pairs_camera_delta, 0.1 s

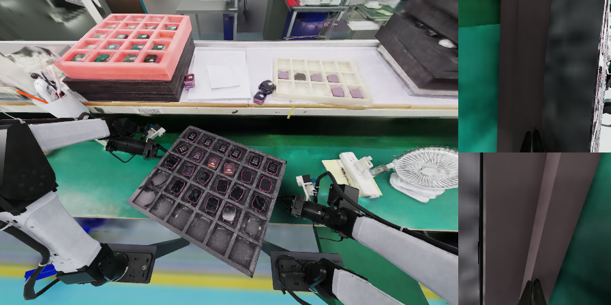R 185 176 504, -74 -11 67, 56 45 69, 0. L -251 11 570, 85 26 45, 51 -25 -82, 0. Camera 567, -1 -48 -88

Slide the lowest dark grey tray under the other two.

R: position x=+12 y=+9 z=+0 rotation rx=-2.0 ry=-0.6 rz=+1.1 | L: position x=-34 y=+1 z=+26 rotation rx=-1.1 ry=-3.8 rz=+0.4
